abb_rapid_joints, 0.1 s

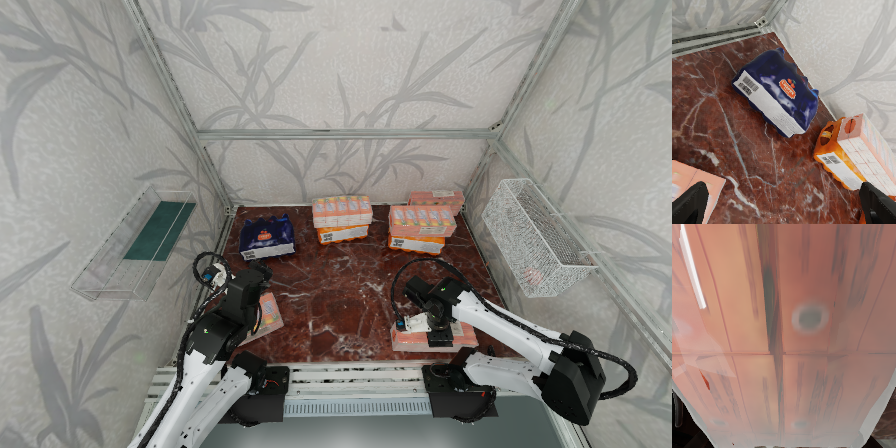R joints 40 66 45 -78 9 -47, 111 -243 99, -3 -21 -98, 100 -4 -2, 69. L joints -25 35 47 -47 -33 -67, 226 301 264, 85 21 -48, 51 -59 63, 93. Camera -116 57 901, 64 0 -77, -1 -100 -1
T_ROB_R: MoveAbsJ [40.1,66.1,44.8,-77.9,8.7,-46.8], vmax, fine, tool0;
T_ROB_R: g_MoveTo 68.9;
T_ROB_L: MoveAbsJ [-24.7,34.9,46.6,-47.0,-32.8,-67.4], vmax, fine, tool0;
T_ROB_L: g_MoveTo 92.8;

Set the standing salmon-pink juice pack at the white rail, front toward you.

T_ROB_R: MoveAbsJ [39.9,65.8,47.4,-80.7,8.6,-46.8], vmax, fine, tool0;
T_ROB_R: g_MoveTo 81.3;
